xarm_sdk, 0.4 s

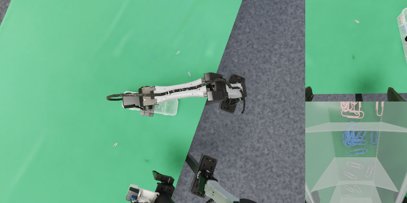R 397 -21 61, -2 1 -100, 21 -98 -1, 93. L 276 268 312, 45 -3 -89, 0 -100 3, 93. Camera 352 36 961, 3 -8 -100, -93 -36 0
right.set_servo_cartesian([396.8, -21.1, 61.2, -179.3, 1.1, 12.3])
right.set_gripper_position(850)
left.set_servo_cartesian([275.5, 268.4, 311.9, 178.1, -26.9, 0.6])
left.set_gripper_position(850)

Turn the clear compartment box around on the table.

right.set_servo_cartesian([397.9, -22.8, 59.8, -179.8, 1.0, 12.1])
